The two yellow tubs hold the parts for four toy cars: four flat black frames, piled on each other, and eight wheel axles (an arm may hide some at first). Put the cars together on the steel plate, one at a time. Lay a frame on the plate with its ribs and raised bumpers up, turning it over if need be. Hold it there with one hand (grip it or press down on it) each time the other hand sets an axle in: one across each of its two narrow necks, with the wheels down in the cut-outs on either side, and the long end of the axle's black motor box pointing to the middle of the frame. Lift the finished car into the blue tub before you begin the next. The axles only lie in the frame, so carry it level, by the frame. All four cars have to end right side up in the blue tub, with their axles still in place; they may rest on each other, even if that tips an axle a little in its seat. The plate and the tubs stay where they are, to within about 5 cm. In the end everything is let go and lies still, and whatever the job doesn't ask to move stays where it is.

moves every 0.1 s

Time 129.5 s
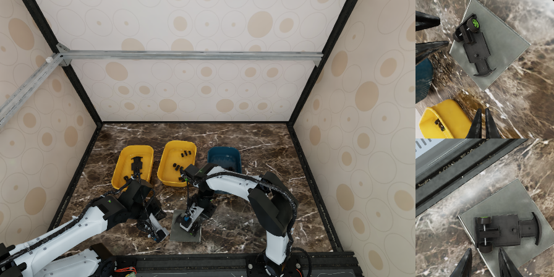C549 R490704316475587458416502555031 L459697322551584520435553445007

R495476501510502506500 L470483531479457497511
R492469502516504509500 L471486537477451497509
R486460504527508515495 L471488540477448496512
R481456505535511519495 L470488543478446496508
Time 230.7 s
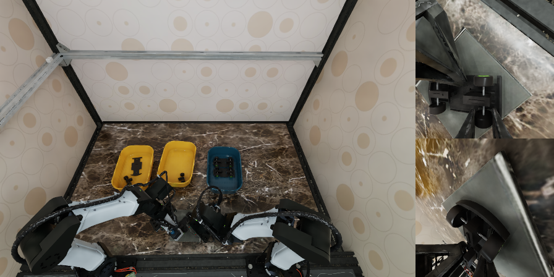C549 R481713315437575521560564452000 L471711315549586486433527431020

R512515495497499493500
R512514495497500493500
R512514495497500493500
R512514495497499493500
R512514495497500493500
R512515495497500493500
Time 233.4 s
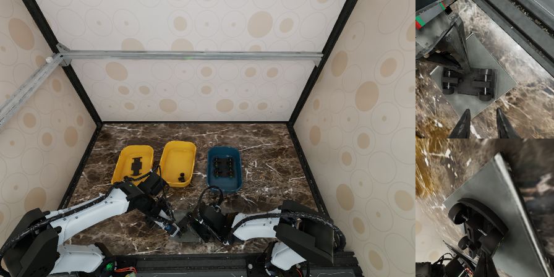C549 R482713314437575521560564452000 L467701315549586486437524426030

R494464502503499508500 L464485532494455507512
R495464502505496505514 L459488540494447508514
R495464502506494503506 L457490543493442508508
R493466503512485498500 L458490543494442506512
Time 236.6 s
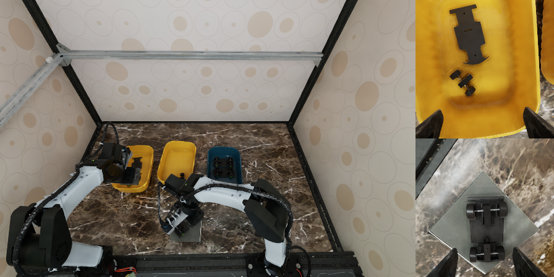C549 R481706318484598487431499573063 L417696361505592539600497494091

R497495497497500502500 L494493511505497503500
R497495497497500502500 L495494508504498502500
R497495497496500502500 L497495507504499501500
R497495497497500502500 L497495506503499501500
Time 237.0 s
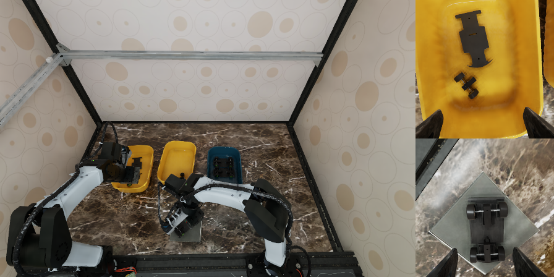C549 R481706318484598486431499573063 L415695362503591541600499496091

R497495498497500502500 L498495505503499501500
R497495498497500502500 L498496505
R497495498497500502500 L498496505
R497495499498500502500 L498496505
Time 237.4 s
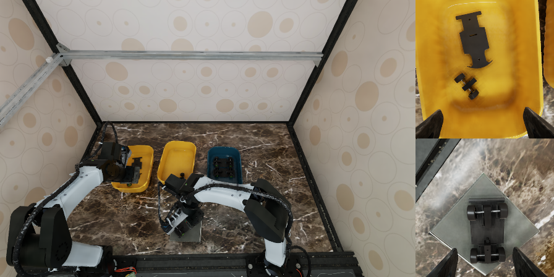C549 R481706318484598486431499573063 L415695363503591541600499496091

R498495499 L498496504
R498495499 L498496504
R498495499 L498496504
R498495499 L499496503
R498495499 L499496503
R498495499 L499496503
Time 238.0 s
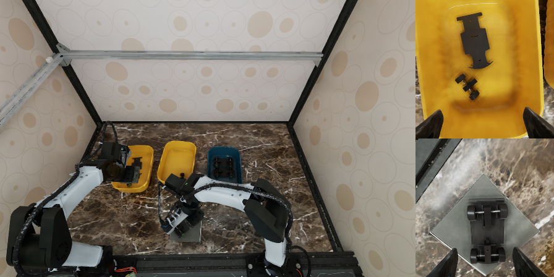C549 R481705318483597485431499573063 L415695363502591542600499496091

R498495499 L499496503
R497496500 L499496503
R498496500 L499496503
R499498500 L499497503
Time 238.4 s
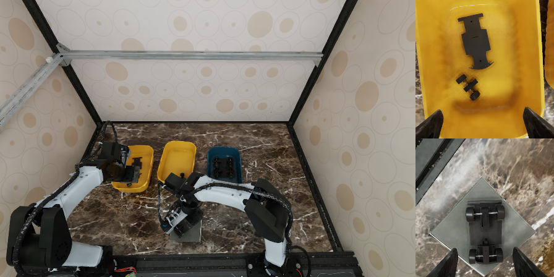C549 R480705318482597484431499573063 L415695363502591542600500496091

L500497502
L500497502
L500498501
L500498501
R500501500 L500499506
R500503500 L499501511501498500500
R500508500 L497506528501496500500
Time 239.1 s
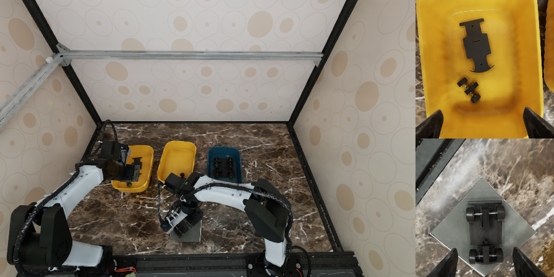C549 R480705318482597484431499573063 L415694365501590543600500497091

R500514500 L496513541501494500500
R500520500500499499500 L494518555501491500495
R501526499 L493519561502489500495
R502529498 L492518563502489500493
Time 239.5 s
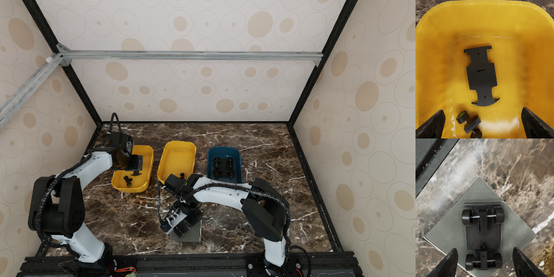C549 R479708318481597484431499572063 L414700382498590543600500505086

R503529498 L492518562503489500493
R502526499 L492519551502490500493
R501524499 L493521540501491500493
R501520499 L495521522500494500493
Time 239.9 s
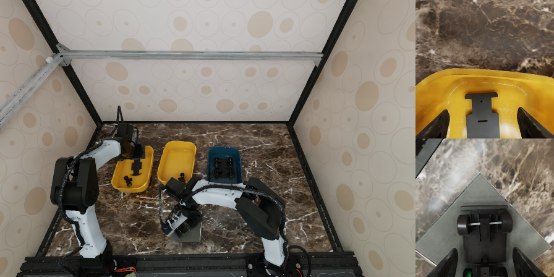C549 R479713318482597484431499572063 L412706399494589545599500514076

R502517499 L496521511500496500493
R502513498 L497519503499498500493
R503512498 L498519501499499500493
R504511498 L498519498498499500494
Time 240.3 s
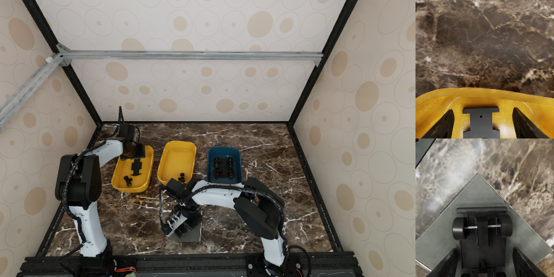C549 R479714318481597484431498572063 L412708402493589546599499516067

R504511498 L498519496
R504511498 L498517495
R504511497 L498516493497499500500
R504511498 L498516492496500500500
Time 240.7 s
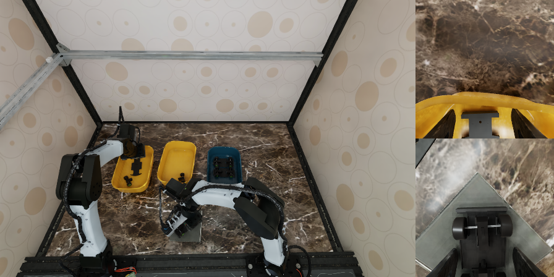C549 R479714318481597484431498572063 L412709403493588547599499516064

R504511498 L498516491496500500500
R504511498 L498516491496500501500
R504511498 L498516491496500501500
R504511498 L499516491496500501500
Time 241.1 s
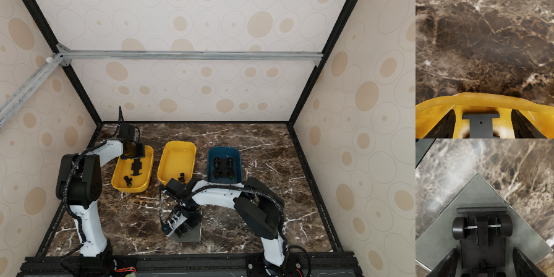C549 R479714318481597484431498572063 L411709403493588548599499517064

R504511498 L499516491496500500500
R504511498 L499516491496500500500
R504511497 L499516491495500500500
R504511498 L499516490495500500500
R504511498 L499516490495500500500
R504511498 L499516491495500500500
R504511498 L499516491495500500500
R504511498 L499516490495500500500
R504511498 L499516490495500500500
R504511498 L499515491495500500500
R504511498 L499516491495500500500
R504511498 L499515491496500500500
R504511498 L499516490495500500500
R504511498 L499515491495500500500
R504511498 L499515491496500500500
R504511498 L499515491496500500500
R504511498 L499515491495500500500
R504511498 L499515490495500500500
R504511498499500499495 L499516490495500500500
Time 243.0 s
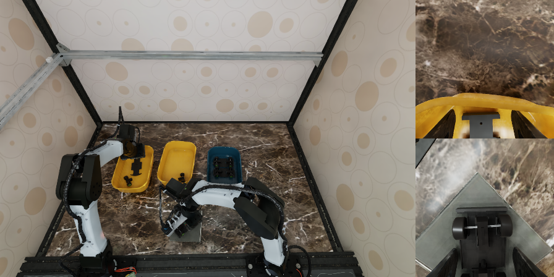C549 R479714318481597484431498572063 L411709403493588548599499517064

R504511498499500499495 L499516490495500500500
R503511498500500499493 L499515490495500500500
R502511499501499499493 L499516490495500500500
R502511500501500499493 L499516490495500500500
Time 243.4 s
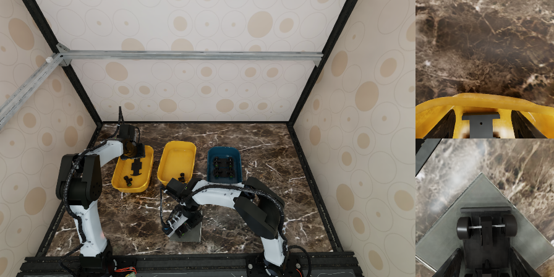C549 R480715318481597482431500572054 L411709403493588548599499517064

R501510501502500499493 L499516490495500500500
R502510502502500499493 L499516490495500500500
R502510502502500499493 L499516490495500500500
R502510503502500499493 L499514491496500500500
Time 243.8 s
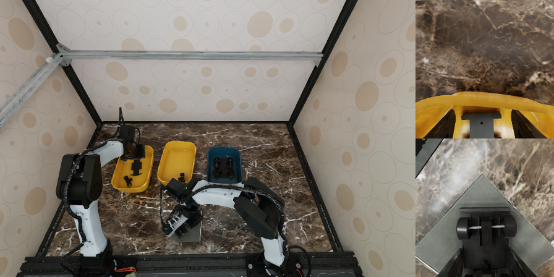C549 R480715317481597482431500572050 L411711402493589546599499517064

R502510502502500499495 L499510493497500500500
R502510502502500499506 L500504497
R502510502
R502510502
R502510501
R501510501
R502508501
R502505502
R502497502
R502490502
R502477502
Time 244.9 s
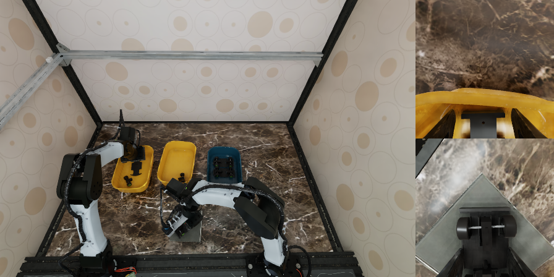C549 R480714317481597482431501572050 L411713401493589544599499517064

R502464503
R507456510503503500500
R514452515503507500500
R527456527503513500500
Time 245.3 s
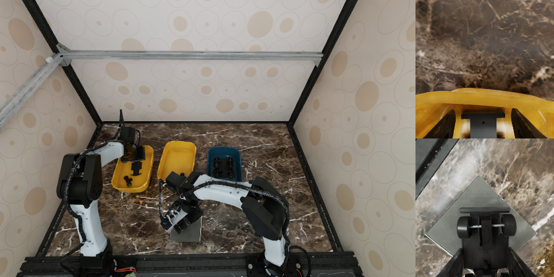C549 R480705320480596482433500574050 L411713401493589544599499517064

R537463536502518499500
R543470542502522499500
R543474543502523499500
R543474544503524499500
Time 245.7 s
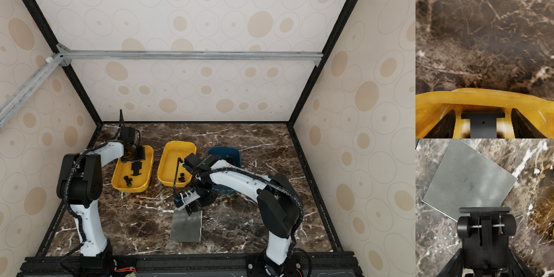C549 R493698334478597487451501587050 L411713401493589544599499517064

R544473546503525499500
R545471549503526499500
R546470550503526500500
R544473546503525499500
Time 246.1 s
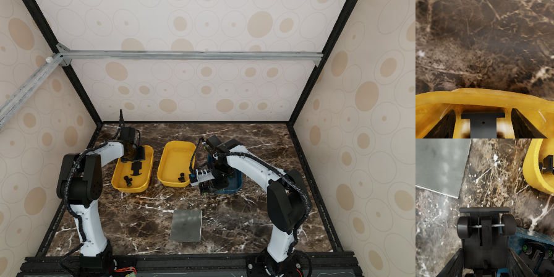C549 R507692351474597495477499597050 L411713401493589544599499517064

R542477541502523499500
R535489533501520498500
R530500529500518498500
R520519519499513497500
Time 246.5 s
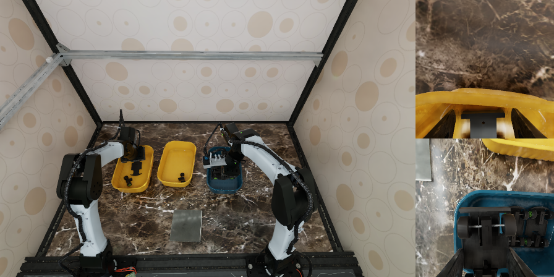C549 R519688362473596501498498600050 L411713401493589544599499517064

R512531513499509498500
R505538508501505498500
R503543505501503498500
R501536507502502499500
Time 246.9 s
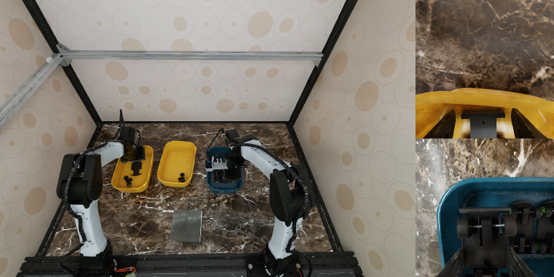C549 R521699363475597499502501600050 L411713401493589544599499517064

R500529508503502499500
R500519508503502499500
R500513507503502499500
R501509505502502499500
